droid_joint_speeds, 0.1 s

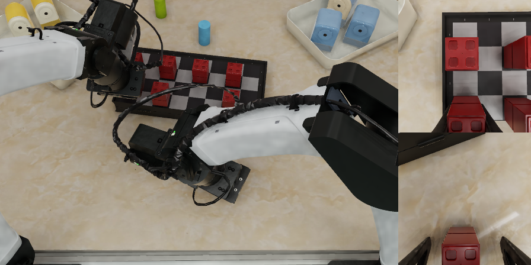R joints 66 116 73 -52 26 97, 205 -25 20, 37 -24 -90, -51 -86 2, 80. L joints -24 102 64 -27 -6 -13, 381 154 66, 44 -8 -90, -17 -99 1, 31. Camera -127 3 713, 52 1 -85, -1 -100 -1

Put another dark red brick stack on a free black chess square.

[0.00, 0.01, 0.01, 0.00, 0.00, 0.00, 0.13, 0.00, 0.00, -0.01, -0.01, 0.00, 0.00, 0.72]
